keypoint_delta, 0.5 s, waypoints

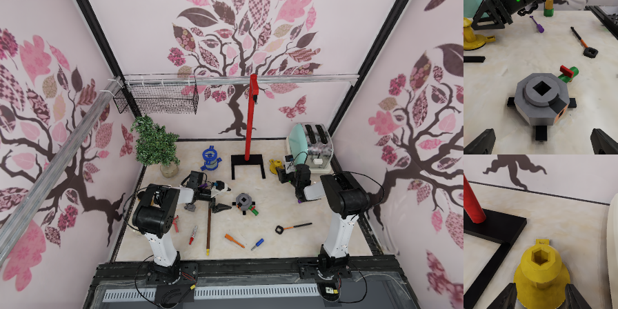R 263 832 605, -31 39 87, 95 1 33, 44. L -25 819 417, 93 37 3, 3 1 -100, 87. Camera 894, -1 76 65, 100 1 0

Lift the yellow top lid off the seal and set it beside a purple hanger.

R489524530497500500506500502 L500500500500500495500500504
